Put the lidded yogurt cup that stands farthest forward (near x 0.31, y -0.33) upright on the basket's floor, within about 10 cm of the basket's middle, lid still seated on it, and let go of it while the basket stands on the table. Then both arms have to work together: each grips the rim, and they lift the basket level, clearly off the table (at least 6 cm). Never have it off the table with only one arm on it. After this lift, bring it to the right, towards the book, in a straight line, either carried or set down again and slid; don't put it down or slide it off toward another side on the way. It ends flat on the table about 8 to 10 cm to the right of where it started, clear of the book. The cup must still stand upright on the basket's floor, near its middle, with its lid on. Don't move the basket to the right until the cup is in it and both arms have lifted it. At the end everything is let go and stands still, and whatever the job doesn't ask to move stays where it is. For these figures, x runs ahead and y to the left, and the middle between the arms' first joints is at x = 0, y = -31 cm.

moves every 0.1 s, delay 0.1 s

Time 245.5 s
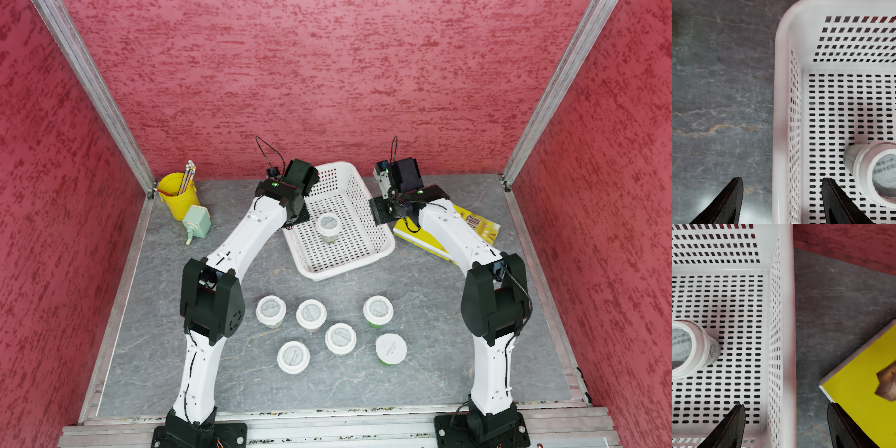C555 R536708414479581555593500536055 L472709405481587546594502535054

R500505500 L498503501
R500505499 L498503501
R500505500 L499503501
R500505500 L499503500
R500505500 L499503500
R500505500 L499503500
R500505500 L500503500
R500505500 L500503500
R500505500 L500503500
R500505499 L500503500
R500504499 L500503500
R500504500 L500503500
R500504500 L500503500
R500504499 L500503500
R500502499 L500503500
L500503499
L500502499
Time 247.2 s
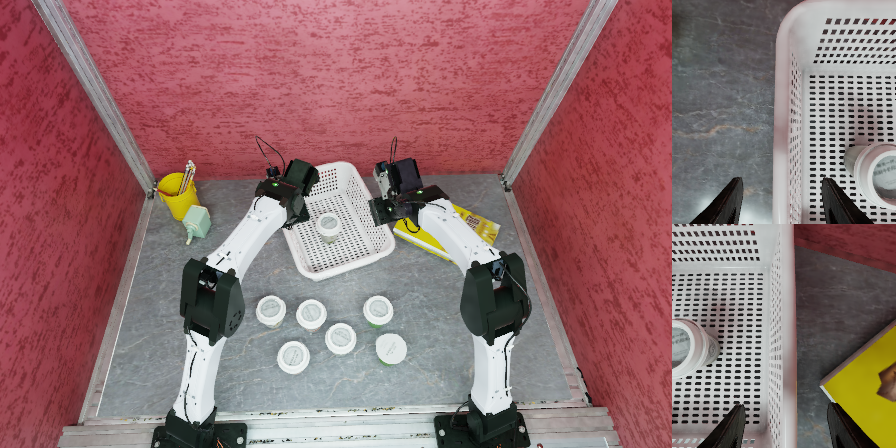C555 R536709414479581555593500536055 L472709405481587546594502535054

hold
hold
hold
hold
hold
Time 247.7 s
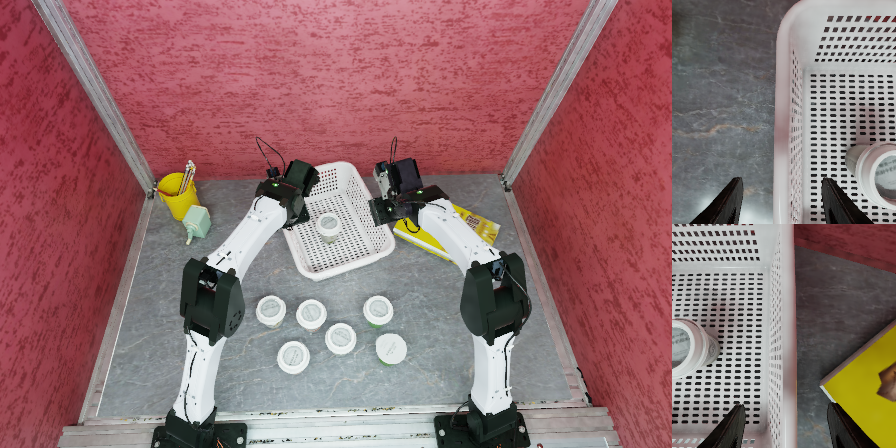C555 R536709413479581555593500536055 L472710405481587546594502535054

done
